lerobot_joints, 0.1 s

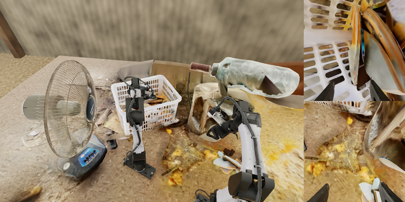R joints 15 81 95 -84 -26 -45, 253 -87 282, 20 51 -83, 91 -42 -4, 70. L joints 35 106 83 -21 31 111, 461 446 176, 80 -6 -59, -60 -5 -80, 49. Camera -343 -53 951, 64 37 -67, 50 -87 0
{"right_j1.pos": 14.6, "right_j2.pos": 81.4, "right_j3.pos": 95.5, "right_j4.pos": -83.5, "right_j5.pos": -26.1, "right_j6.pos": -44.7, "right_grip.pos": 77, "left_j1.pos": 34.7, "left_j2.pos": 106.2, "left_j3.pos": 83.0, "left_j4.pos": -20.9, "left_j5.pos": 31.0, "left_j6.pos": 110.6, "left_grip.pos": 53}

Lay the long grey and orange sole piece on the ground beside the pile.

{"right_j1.pos": 14.6, "right_j2.pos": 81.4, "right_j3.pos": 95.5, "right_j4.pos": -83.5, "right_j5.pos": -26.1, "right_j6.pos": -44.7, "right_grip.pos": 76, "left_j1.pos": 35.8, "left_j2.pos": 108.1, "left_j3.pos": 85.0, "left_j4.pos": -19.6, "left_j5.pos": 30.0, "left_j6.pos": 111.8, "left_grip.pos": 53}
